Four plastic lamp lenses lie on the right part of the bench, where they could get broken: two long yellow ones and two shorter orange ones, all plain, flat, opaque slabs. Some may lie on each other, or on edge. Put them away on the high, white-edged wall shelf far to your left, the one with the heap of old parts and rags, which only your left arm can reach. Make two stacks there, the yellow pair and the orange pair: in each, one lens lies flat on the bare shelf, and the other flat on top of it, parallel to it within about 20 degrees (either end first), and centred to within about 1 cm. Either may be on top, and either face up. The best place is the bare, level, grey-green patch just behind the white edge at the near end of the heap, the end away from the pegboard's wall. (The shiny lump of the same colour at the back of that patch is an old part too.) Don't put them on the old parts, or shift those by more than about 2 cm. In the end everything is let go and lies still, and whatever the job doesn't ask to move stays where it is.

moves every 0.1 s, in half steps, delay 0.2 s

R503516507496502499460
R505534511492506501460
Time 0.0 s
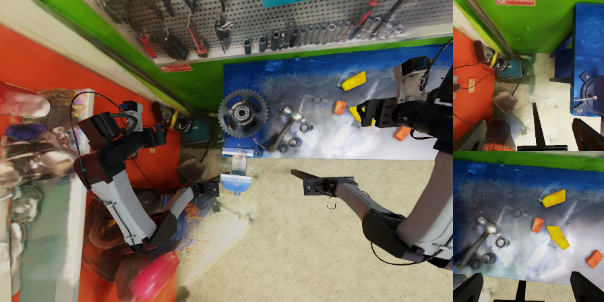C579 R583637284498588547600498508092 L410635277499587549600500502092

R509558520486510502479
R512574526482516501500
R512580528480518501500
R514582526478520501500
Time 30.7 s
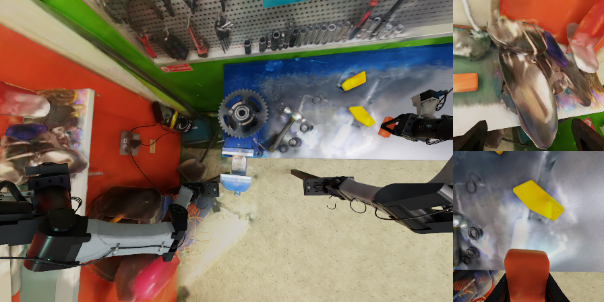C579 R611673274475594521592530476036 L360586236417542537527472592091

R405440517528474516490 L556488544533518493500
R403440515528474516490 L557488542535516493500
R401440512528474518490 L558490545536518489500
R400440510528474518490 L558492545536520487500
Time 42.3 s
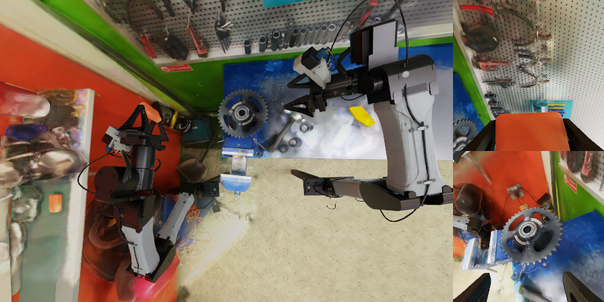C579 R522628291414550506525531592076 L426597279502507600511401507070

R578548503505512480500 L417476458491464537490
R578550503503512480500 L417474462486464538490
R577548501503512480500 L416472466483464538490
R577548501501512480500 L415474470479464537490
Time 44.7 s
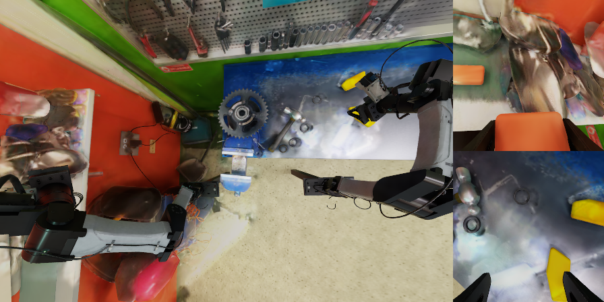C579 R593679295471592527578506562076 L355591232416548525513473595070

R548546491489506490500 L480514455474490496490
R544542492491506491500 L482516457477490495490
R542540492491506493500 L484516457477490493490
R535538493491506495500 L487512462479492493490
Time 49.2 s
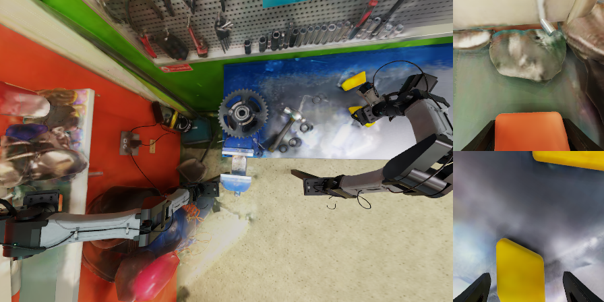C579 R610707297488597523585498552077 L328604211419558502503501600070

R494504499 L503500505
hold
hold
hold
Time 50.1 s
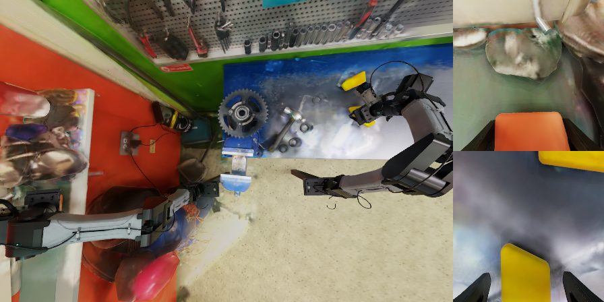C579 R608708297488597522585498552077 L329604212419558505505499600070

R503496505500502500477 L500502500500500500508
R503496505502500500487
R503496505502500500487
R503496505500500500487
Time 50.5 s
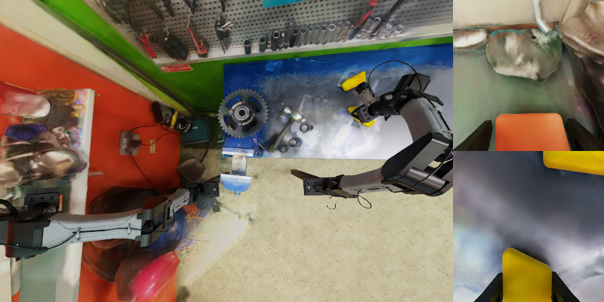C579 R607708297488597522585499552048 L329604212418558505505499600081

R499470506502502500490 L519478507502502502500
R495444507 L537458511501502504500
R486418516510504501490 L552442519503504508500
R478398527518504503490 L553432524504504515500
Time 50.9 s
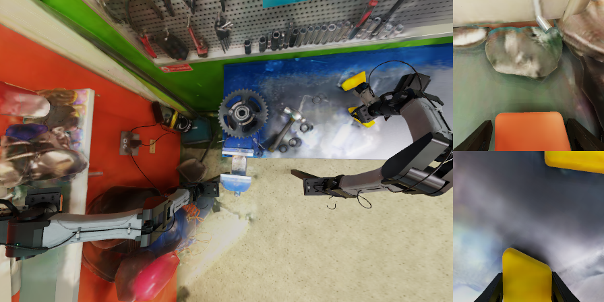C579 R607707297487597520585501552048 L330605212419559505505499600081

R469382532522506503490 L556440530506506513500
R475400531522506503490 L543454522505504511500
R463410533523506505490 L540462528507504509500
R449414531521508511490 L544468534507506509500
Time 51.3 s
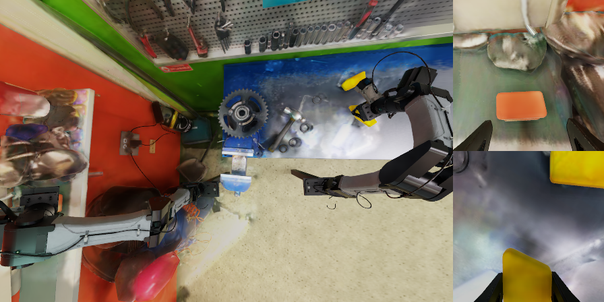C579 R603698297486597520586502550048 L338596215417555508508498600081

R443414530520508513490 L542470532507504509500
R439410534524508516490 L551468540511506510500
R435410531524510516490 L556472548515508508500
R429412528524510518490 L559476555517510508500
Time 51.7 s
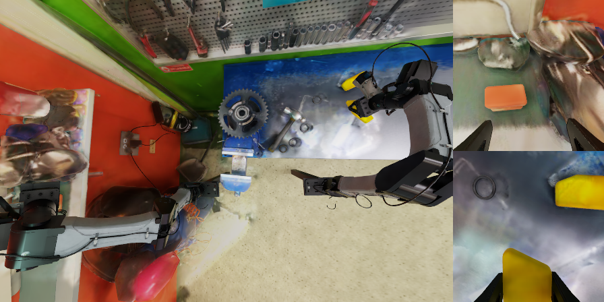C579 R596690300483595524588504548048 L345592221415550515514494599081

R426410524523510521490 L559482555520512505493
R426410522521510523490 L555488556520512503493
R426410520521508523490 L548490557520512503500
R425410516519508525490 L548492557522512499500
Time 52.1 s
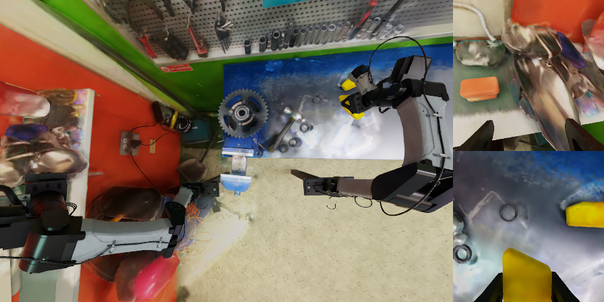C579 R586683303477593531589507544048 L357587231415543529526486596076

R424410509519506525490 L549494551524512499500
R424408505518506527490 L552494550527512498500
R423406503516506527490 L556496550529514496500
R423406499516506527490 L553498552531514494500
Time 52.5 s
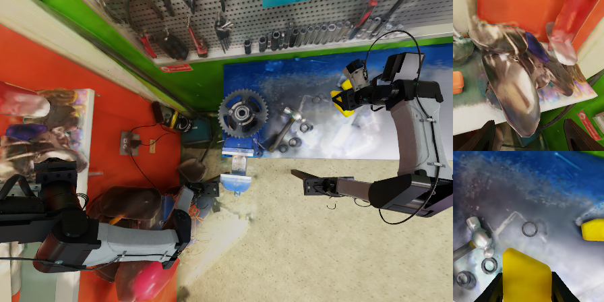C579 R575676305470589535590514542048 L367584242419537546539475589074

R424406495514504528490 L551502554531514492500
R425406489514504530490 L549508555530516488500
R425406487512502530490 L549512553530516486500
R424406483512502530490 L553516554531516484500
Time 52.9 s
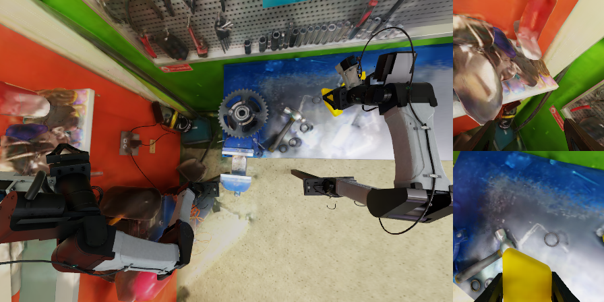C579 R564668305462584538589523540048 L379582251428527564552460576074

R424406481512500530490 L555522554529516482500
R426406477510500532490 L558524549529516480500
R428402480510500532490 L559524543527516480500
R424400481507498533490 L561526537525518477500
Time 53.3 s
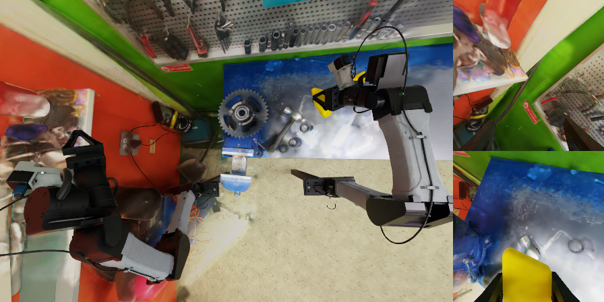C579 R553661302453579538586533539048 L390583260441518579559444557074

R422396483505496535490 L564528533526518475500
R443414486506498527490 L539522522515508482500
R443416488504496529490 L540522520513508482500
R437416489502496529490 L547520523517512480500
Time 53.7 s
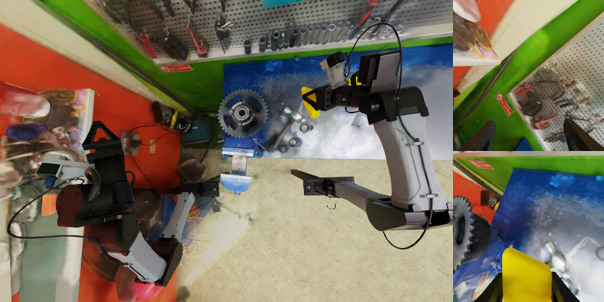C579 R542652300443573537581544538048 L402586266455510589560430538074

R445418492504494527490 L542520518512510484500
R442424496502494527490 L546522521513510482500
R439432500496492528490 L557520528517514480500
R427428500494490529490 L570524534517516478500
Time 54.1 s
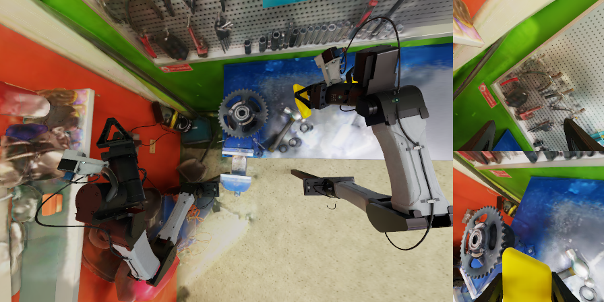C579 R533643299435567536576553539048 L409589269465505593556421525074

R423426499494490531490 L572524536515516478500
R424424495492488531490 L572524534513512478500
R422424491490488531490 L574524535513512480500
R424426491488488529490 L574526535511510481500
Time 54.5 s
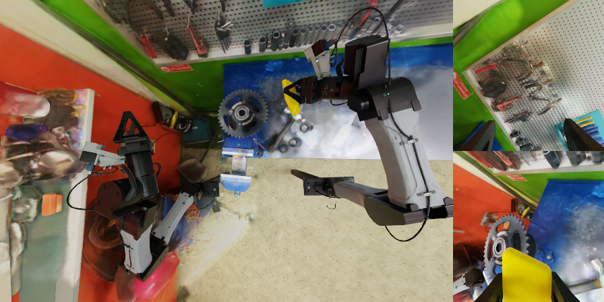C579 R523637301427561531568563538048 L421590274478495597549413507074

R425428485486486528490 L578534533507510481500
R426428483486486528490 L583538528507512481500
R426428479486484528490 L584538522507512481500
R427428476484484528490 L581540513505512480500
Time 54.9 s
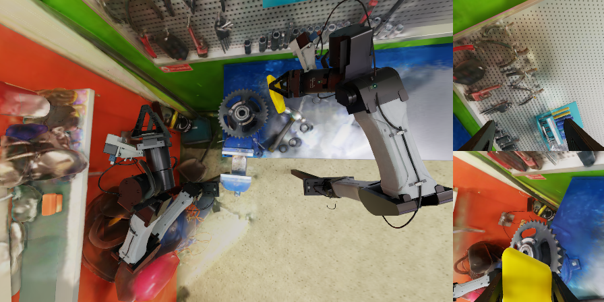C579 R511629301419554522558573536048 L434591279487486598537407492074

R427430472484482526490 L582542506505512478500
R428432468482480526490 L583544498505514478500
R430432464482480526490 L582548491503514478500
R431434460481480524490 L579552483501514478500
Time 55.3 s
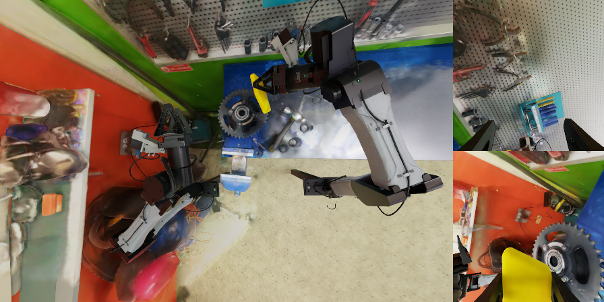C579 R499622300412546512547582532048 L448594280494478597522405480074

R433436456481478522490 L578556477499514478500
R456448466488484516490 L553544485496508487500
R463452464488484516490 L543542484494508487500
R466452467488484514490 L541538480496508485500
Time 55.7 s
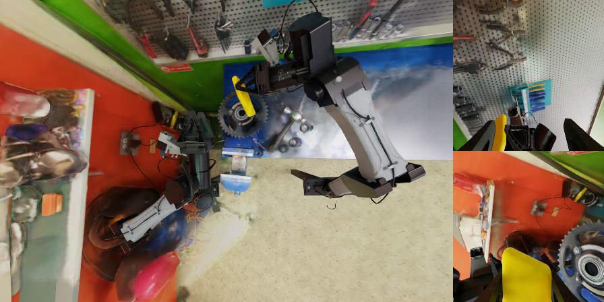C579 R487617296408539500537589527048 L461600277501474597507404474074

R463452464490482515490 L546540476496510483500
R474460468492486511490 L536538487495506493500
R482466471493488509490 L530534488495506495500
R486464474495490509490 L526530486495506493500
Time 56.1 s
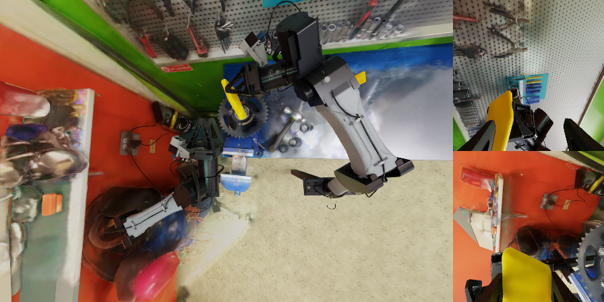C579 R481613292406534492531592522048 L466604273504473596495404473074

R484464471497488510490 L529530484495506493500
R486466474497488510490 L526530488495504495500
R487468476499490510490 L526528489496504497500
R489470478499490510490 L524526489496504497500
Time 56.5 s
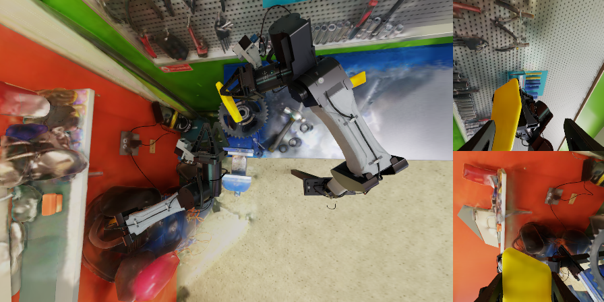C579 R477612290406532487529594519048 L468607271506472596489404473074

R489470476499490508490 L526526489496506499500
R489472476499490508490 L524526489496506499500
R495472481501492508490 L521522493496504501500
R498474484501492506490 L519520497
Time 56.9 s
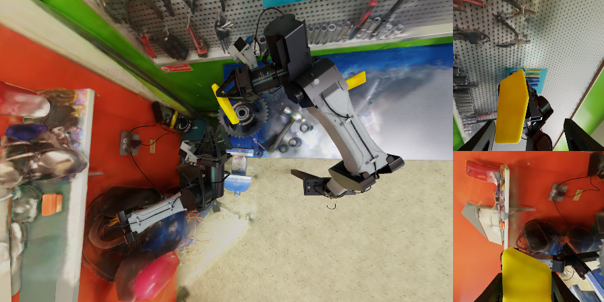C579 R475610289406530484527595517048 L470608269507472596485405473074

R502476486503494507490 L516518498
R502476488503494507490 L514516498
R502478486503494507490 L514516498
R502478486503494507490 L512512498
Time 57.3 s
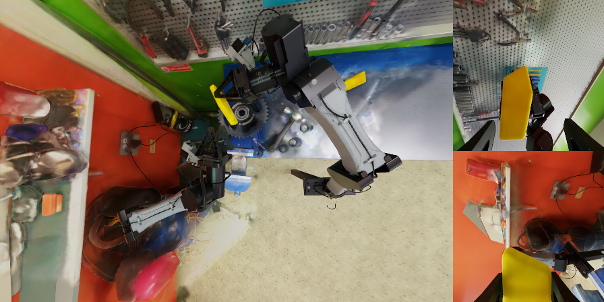C579 R474610288406529483527595516048 L470609269507472596484405473074

R504480488505496505490 L506508499
R503482490505498505490 L502504500
R503486492
R503490494
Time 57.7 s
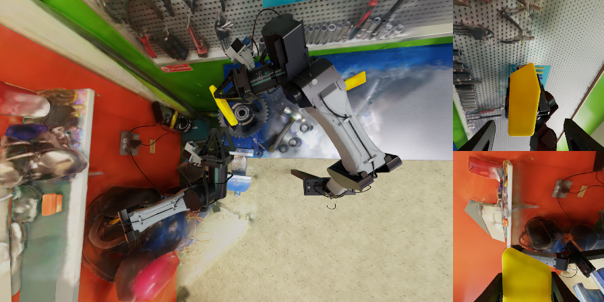C579 R474609287406528481525596516048 L472611269508473596485404475074

R505494495
R505494495
R505494495
R505494495
R505494495
R503498496
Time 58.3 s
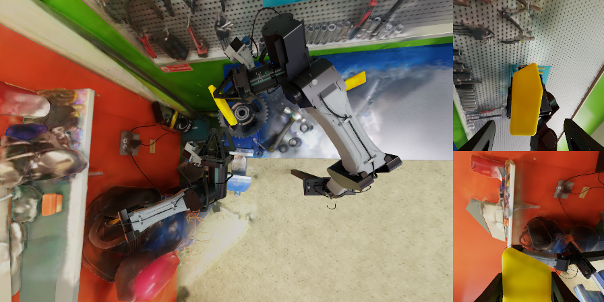C579 R474608287406527481524596517048 L472611269508473596485404475074

hold
R500504502
R497506504
R497504504
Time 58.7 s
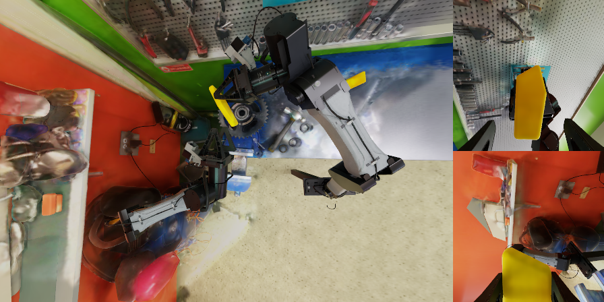C579 R475607286405526481523596518048 L472611269508474596485404475074

R497504504
R497504504
R497504504
R497504504
R498504502
R499504504 L503494521
R499504504 L505488539
R499504504 L507478548
R499504504 L506458541506506489500
R499504504 L506452527508508487500
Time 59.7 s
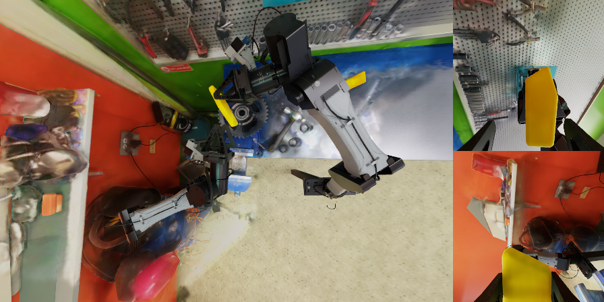C579 R475607286405526481523596518048 L473614272508477597491403478074

R500504502 L505456521508508487500
R500504502 L505460519507506491500
R500504502 L505462521505504493500
R500504502 L505460519505504493500
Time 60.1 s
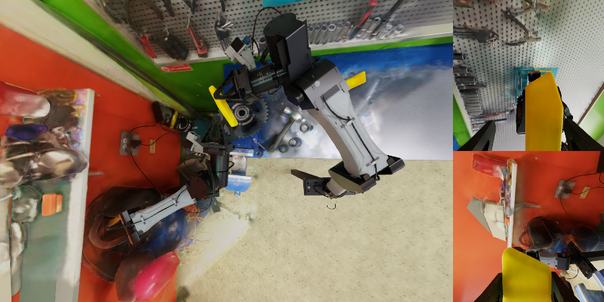C579 R475607286405526481523596518048 L473613277508477597488403478074

L503460519507504491500
L501460518507504491500
L502462516507504493500
L503464510507504493500
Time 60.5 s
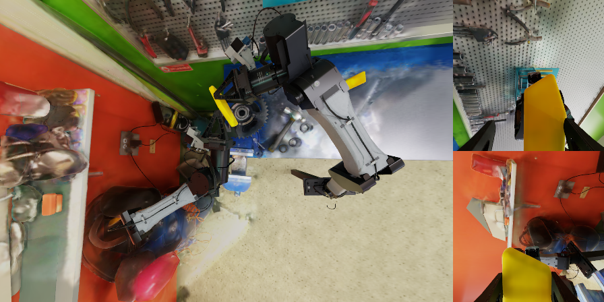C579 R475607286405527481523596518048 L474612280509477597488403478074

L503466507505504495500
L501468504505502495500
L501468504505502495500
L499468504507502495500
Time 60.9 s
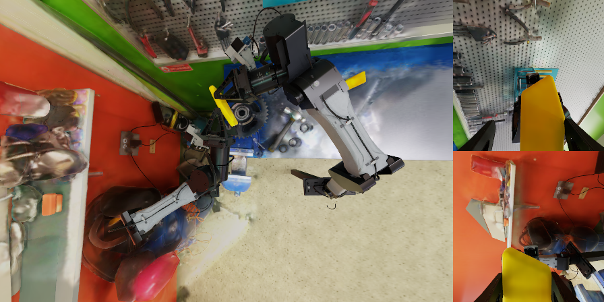C579 R475607287405527482524595518048 L474611282510476597487403478074

L499470504507502495500
L500474502505500495500
L500482500
L498488500
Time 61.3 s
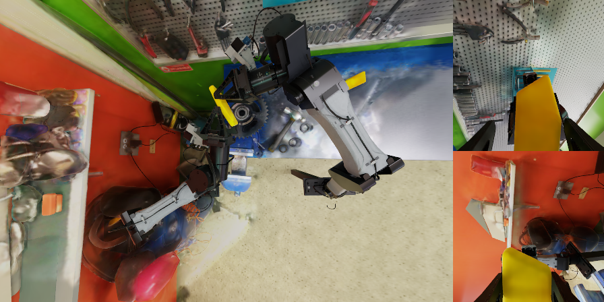C579 R475607287405527482524595518048 L474609282510475596486404477074

L498494500
hold
hold
hold
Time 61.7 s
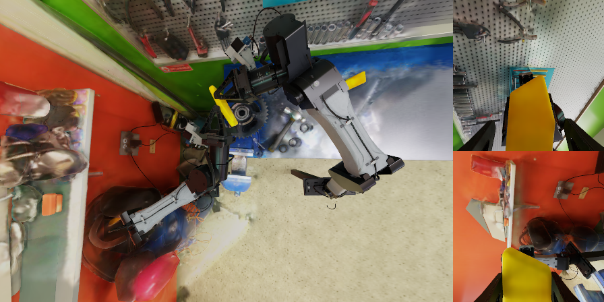C579 R475607287405527482524595518048 L475608282510474596485404476074

hold
hold
L498500500500500500461
L498502500500500500461
L498500500500500500483
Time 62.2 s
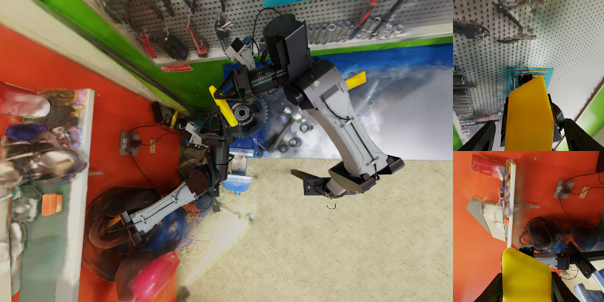C579 R475607286405527481524596518048 L475607282510474596484404476074

L498500500500500500487
L498500500500500500487
L498500500500500500487
R500498500500500500519
R500498500500500500519
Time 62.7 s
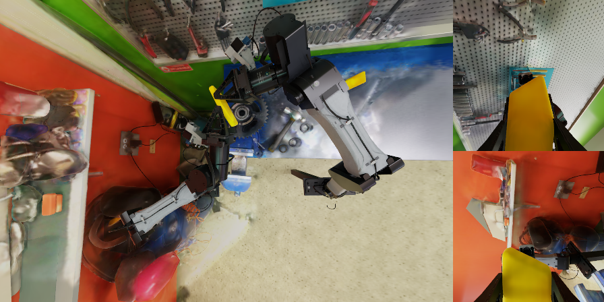C579 R475607286405527481523596518048 L475607282510474596485404476049

R500498500500500500513
hold
hold
hold
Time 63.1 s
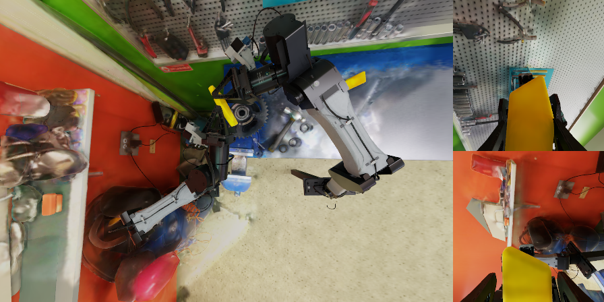C579 R475607286405527481523596518065 L474607282509474596485404476049

R516500504500500498500 L482500497499498504490
R529500508499502496500 L466500495499496506490
R550500517501506496500 L440494498498492514490
R567504528503512494500 L425496502495488522490
R580506532503514492500 L419496503494486525490
R581510524503516490500 L426492506492486531490
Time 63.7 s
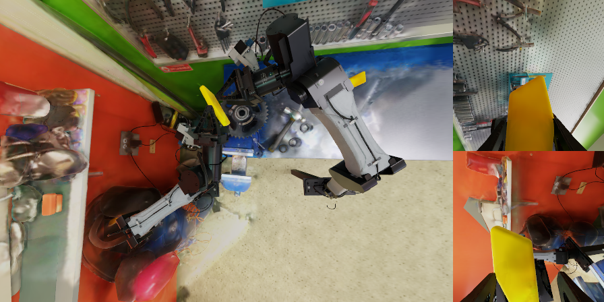C579 R478609286406530481527595515065 L467605282506475597489403476049

R578512521506516489500 L432484511491484533490
R576524521504518484500 L432466509491484533490
R573534526504522482500 L429454504494484531490
R570544530503524478512 L426454494492484531490
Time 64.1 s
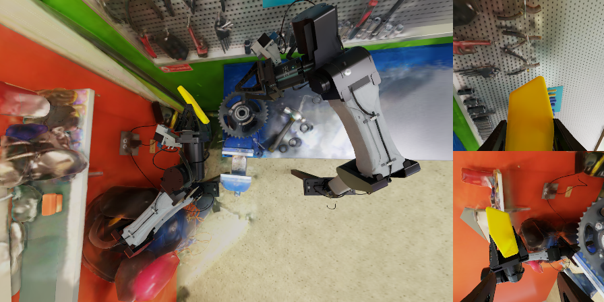C579 R491611290407535487534593510065 L453605284499484599508402484049

R572548530501526476512 L427458490492484531490
R572550530501528476506 L426464483490484531490
R572550530502528474500 L426468477488484531490
R575550529500530474500 L429470472486486530490
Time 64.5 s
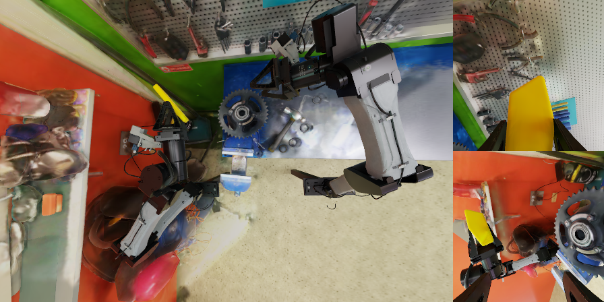C579 R501617294410544496544590504076 L439599283490490599526404493049

R575552529500530474500 L430470468486486528490
R577554529498530471500 L430472464486484528490
R575554529498530471500 L432474464484484528490
R577556529498530471500 L431474462482484530490
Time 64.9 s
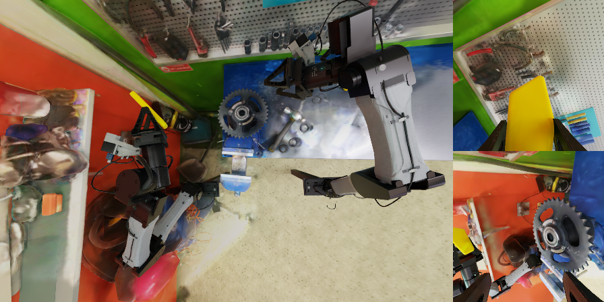C579 R510624297415553505553585498076 L427596279481497598540408505049

R579556527496530471500 L432474466480482529490
R579554527496530471500 L433474470478482529490
R579556527496528471500 L433474476478480529490
R579556525496528471500 L432478480474480529490
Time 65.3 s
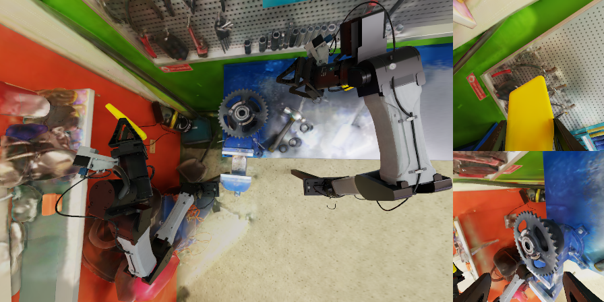C579 R521632302425564515563577487076 L412591270467505594551417522049

R581556524496530471500 L432482484470480528490
R582554522496530471500 L434482481468480526490
R583552524496530471500 L435482477468482526490
R583552526496532471500 L435482471469482522490
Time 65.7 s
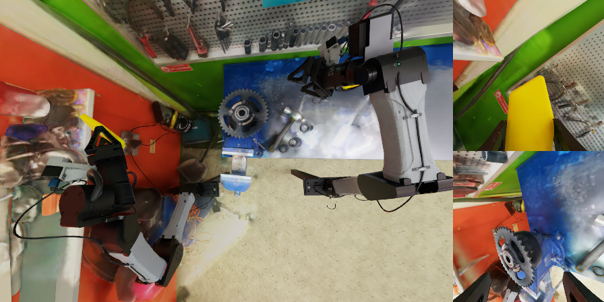C579 R531641306436573522570568477076 L399587264452513587556428542049

R583554526496532471500 L436484467467482522490
R583554524494532471500 L441488463465482517490
R586552522494534471500 L441492459464482515490
R585554524494534471500 L441494457466482513490
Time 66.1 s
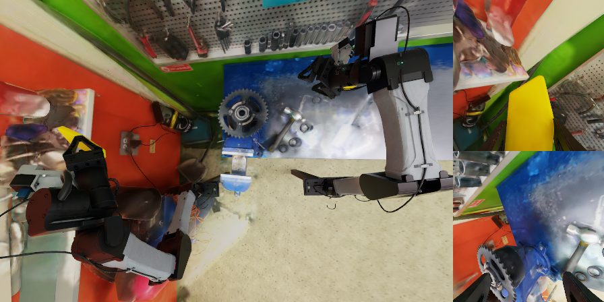C579 R541648310448581527574558468076 L387584257437521575554443561049

R588558522492536471500 L442496453466484511490
R588560522492536471500 L442502453466484509490
R588564522490536470500 L442504453467486507490
R590566523488536470500 L442510453467486505490
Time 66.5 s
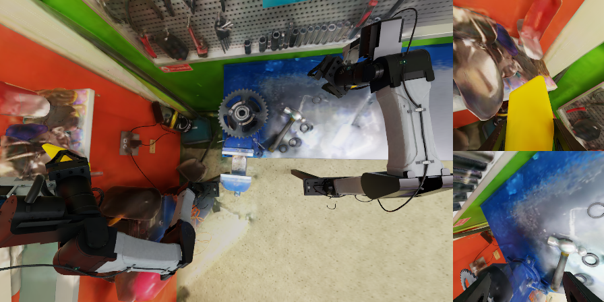C579 R551655314462587532576549458076 L376583247426530560546457578049

R592572523488536470500 L442512451469488504490
R590578523486536470500 L442512451471488504490
R590582521484538469500 L447512448473488502490
R592580521484538469500 L449514444474490500490
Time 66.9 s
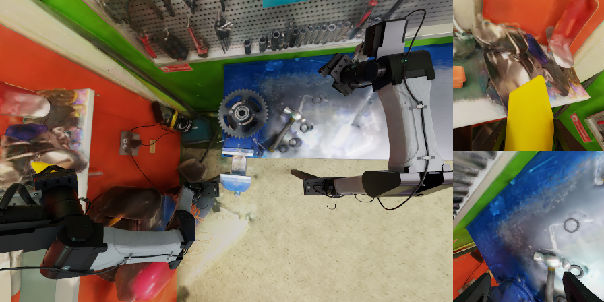C579 R561660318477591536575540448076 L366583237418536544534471589049

R592578519486538470500 L452514443474490498490
R594578517486538470500 L454514441476490499490
R593578515486538470500 L456516437478490497490
R593576513486538470500 L461514434478490497490
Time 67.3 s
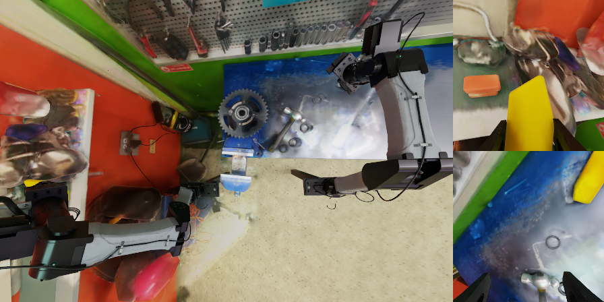C579 R571669322493594535572529437076 L357586226414541529523482596049

R593576511486538470500 L467514433480492497490
R595576511486538470500 L467518431480492495490
R595574511486538470500 L467520431483492494490
R595570511488538470500 L465528434485494490490
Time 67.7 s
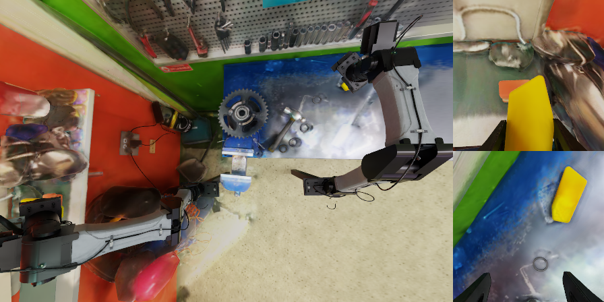C579 R581677326508595531565519427076 L350588213412545515513491599049

R595562515490536468500 L464536438490496488490
R589548517494534469500 L465536445491498489490
R575534515498530473500 L473532462493500489490
R567526513499528476500 L471536474495502489490
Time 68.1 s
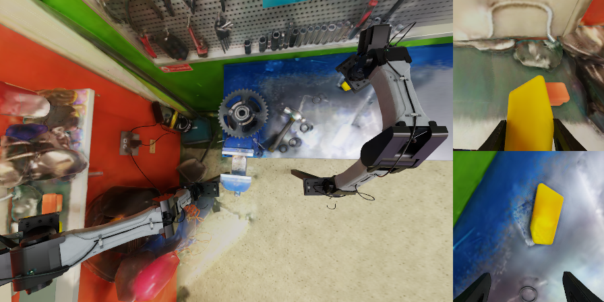C579 R591688328523595523557506418076 L345591200413549506505497600049

R563520513499526478500 L471540478497502490490
R559522512499524480500 L473540478499500490490
R555522508499522482500 L473540480502500488490
R550520505498520484500 L476538484502500488490
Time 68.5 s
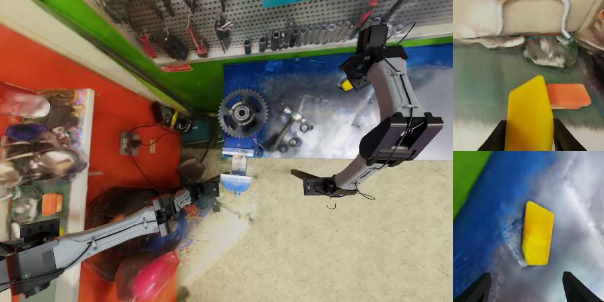C579 R598692330532593519550501414076 L342594195414551503503499600049

R546516506498518484500 L478536487501502490490
R544516506500516486500 L480534487501502490490
R544516504500516486500 L480532487501500492490
R544518502498518486500 L478534487501500490490
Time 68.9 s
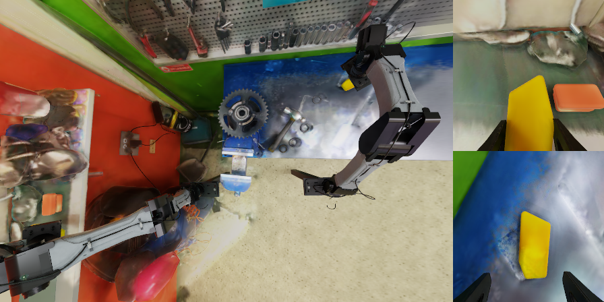C579 R601694331536592517547498411076 L340597193416554503503499600049

R540516502498516486500 L481532489501500490490
R536514501500514488500 L483528492501500492490
R533510499499512490500 L487524494501500494490
R531508498499512490500 L489522494501502494490
